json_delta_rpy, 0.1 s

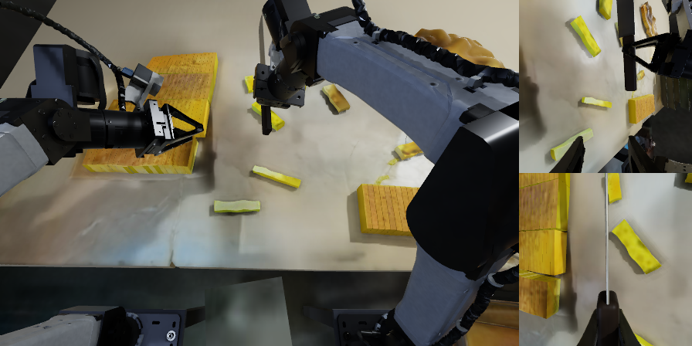R 451 -16 140, 37 33 -87, 5 -94 -33, 16. L 337 123 182, 38 -72 -58, -9 -65 75, 42. Camera 64 -7 557, 45 1 -89, 0 -100 -1

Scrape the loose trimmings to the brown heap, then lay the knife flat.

{"right": {"position": {"x": 4.4, "y": 6.7, "z": -4.4}, "rotation": {"roll": -1.9, "pitch": -0.8, "yaw": 2.1}, "grip": 0.00}, "left": {"position": {"x": -5.0, "y": 13.0, "z": -0.4}, "rotation": {"roll": 0.9, "pitch": 0.2, "yaw": 0.3}}}
